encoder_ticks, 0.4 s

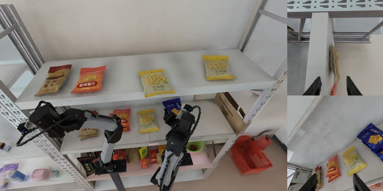R joints -38 26 84 -81 -41 29, 102 -169 412, 95 10 -28, -12 -74 -67, 60. L joints 114 68 112 -55 79 -80, 84 444 571, 82 58 -4, 2 4 100, 45. Camera -421 8 1068, 72 -4 -69, -9 -100 -3
1615,2341,3009,1127,1577,2374,60,3351,2826,3327,1418,2946,1139,45

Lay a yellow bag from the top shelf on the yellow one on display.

1621,2398,3169,1082,1554,2600,50,3350,2820,3327,1410,2948,1141,45
